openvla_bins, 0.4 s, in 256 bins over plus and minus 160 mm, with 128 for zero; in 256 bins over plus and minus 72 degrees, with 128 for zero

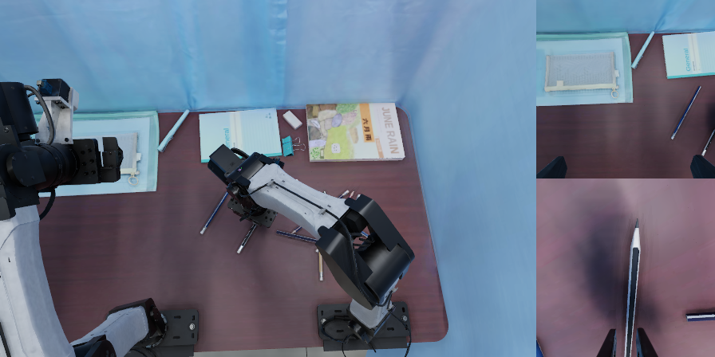R -28 85 854, 0 37 93, 89 43 -17, 18. L -295 -37 603, -1 -16 99, 100 -3 1, 95. Camera 867, 1 -36 -93

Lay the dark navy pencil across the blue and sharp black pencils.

156 136 115 125 110 82 49 128 128 128 128 128 128 255
